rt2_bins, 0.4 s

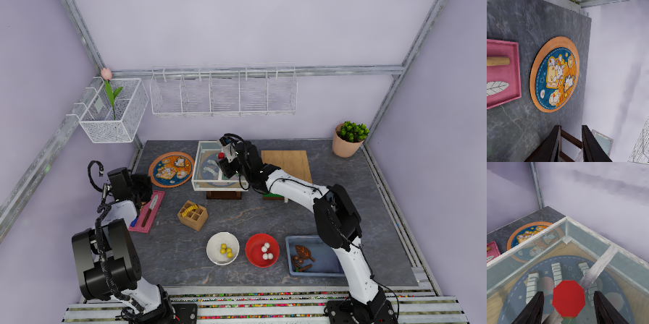R 494 129 186, 68 62 -40, 68 -74 1, 50. L 433 415 141, 84 0 -55, 55 1 84, 22. Camera -113 52 887, 64 0 -77, -2 -100 -1

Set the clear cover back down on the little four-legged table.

0 99 101 144 128 128 128 117 128 128 128 128 128 128 193
